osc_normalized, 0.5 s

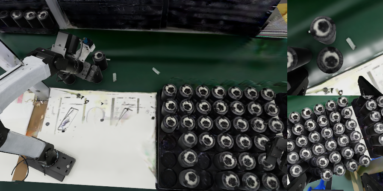R 272 -371 306, 49 0 -87, 1 -100 0, 95. L 378 333 125, 47 -2 -88, -9 -100 -3, 84. Camera 70 -52 801, 38 16 -91, 38 -92 0

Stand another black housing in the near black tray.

[0.000, 0.000, 0.000, 0.000, 0.000, 0.000, -1.00, 0.032, 0.060, -0.046, -0.001, -0.004, 0.004, -0.79]
